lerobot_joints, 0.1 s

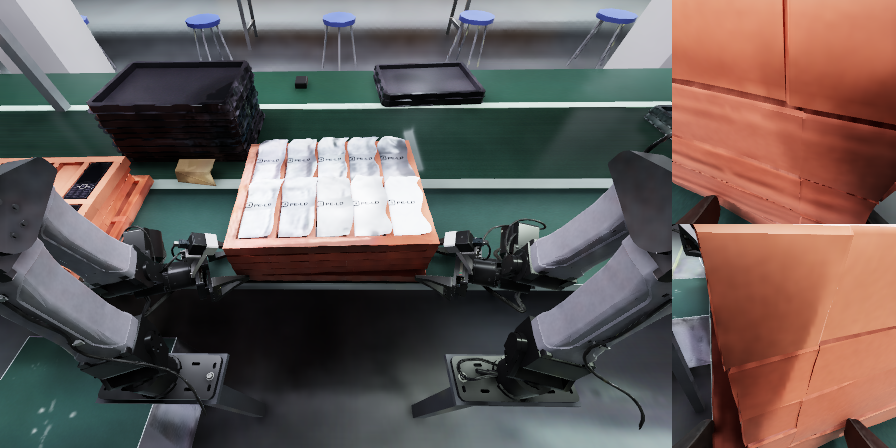R joints -14 97 15 12 -74 -75, 222 -193 30, 33 91 -26, 94 -33 7, 78. L joints 18 97 13 16 75 70, 220 215 27, 38 -89 -26, -92 -39 -3, 74. Camera -84 -8 561, 61 1 -79, 1 -100 -1
{"right_j1.pos": -14.1, "right_j2.pos": 97.0, "right_j3.pos": 15.2, "right_j4.pos": 11.6, "right_j5.pos": -73.5, "right_j6.pos": -74.6, "right_grip.pos": 85, "left_j1.pos": 17.8, "left_j2.pos": 96.8, "left_j3.pos": 13.5, "left_j4.pos": 15.7, "left_j5.pos": 74.6, "left_j6.pos": 69.7, "left_grip.pos": 81}

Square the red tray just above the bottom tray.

{"right_j1.pos": -13.2, "right_j2.pos": 94.7, "right_j3.pos": 11.6, "right_j4.pos": 8.6, "right_j5.pos": -79.8, "right_j6.pos": -76.8, "right_grip.pos": 69, "left_j1.pos": 14.6, "left_j2.pos": 97.5, "left_j3.pos": 14.3, "left_j4.pos": 12.6, "left_j5.pos": 80.9, "left_j6.pos": 71.3, "left_grip.pos": 64}
